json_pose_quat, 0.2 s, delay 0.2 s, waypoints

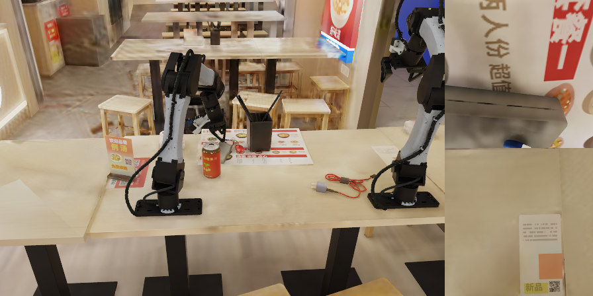R 273 -403 306, 48 0 -88, 0 -100 1, 93. L 383 181 54, 8 -29 -95, 99 -4 10, 53. Camera -886 240 688, 88 -4 -48, -5 -100 0
{"right": {"position": [0.273, -0.403, 0.306], "rotation": [0.002, 0.969, 0.002, 0.246], "gripper": 0.093}, "left": {"position": [0.383, 0.181, 0.054], "rotation": [0.135, 0.717, 0.680, -0.071], "gripper": 0.053}}

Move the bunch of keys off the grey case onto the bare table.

{"left": {"position": [0.376, 0.177, 0.045], "rotation": [0.123, 0.723, 0.675, -0.073], "gripper": 0.054}}
